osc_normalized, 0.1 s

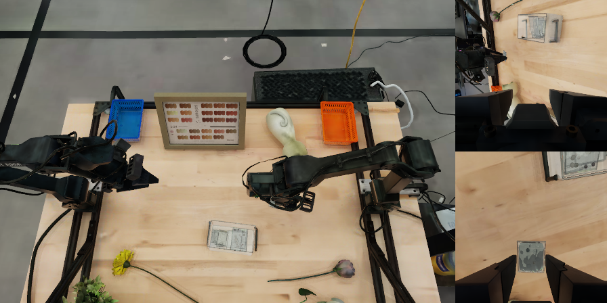R -18 -134 112, 2 7 -100, 27 96 8, 29. L -12 203 255, -4 -75 -66, 2 66 -75, 45. Camera -275 -10 1047, 40 2 -91, 1 -100 -1

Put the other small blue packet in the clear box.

[-0.046, 0.079, -0.001, 0.012, 0.000, 0.025, 1.00, 0.000, 0.000, 0.000, 0.000, 0.000, 0.000, -0.14]
